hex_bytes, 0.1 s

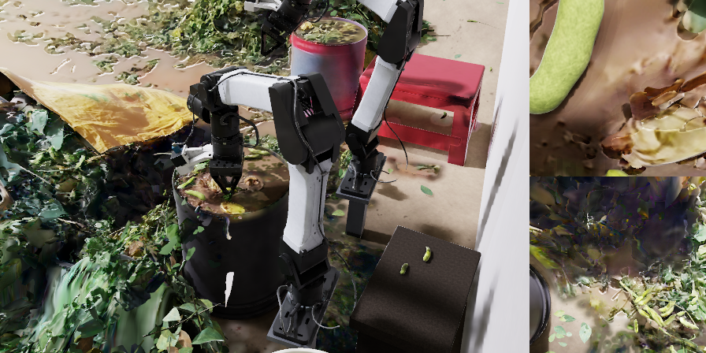R 18 544 1286, -44 88 18, 38 0 93, 95. L -79 717 922, 1 100 -2, 4 2 100, 25. Camera 1048, 0 60 80, 100 0 0

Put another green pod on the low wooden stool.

800800800800800800000800800800800800800E30
